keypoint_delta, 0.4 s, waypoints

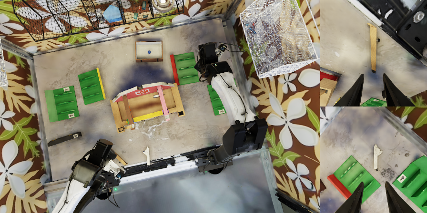R 229 765 262, 21 90 38, 82 5 -57, 44. L -250 799 -178, 0 100 0, -68 1 -73, 42. Camera 867, 0 100 8, 100 0 0

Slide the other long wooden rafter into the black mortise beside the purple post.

R504527514504509485503503484 L500500500497500496503500503
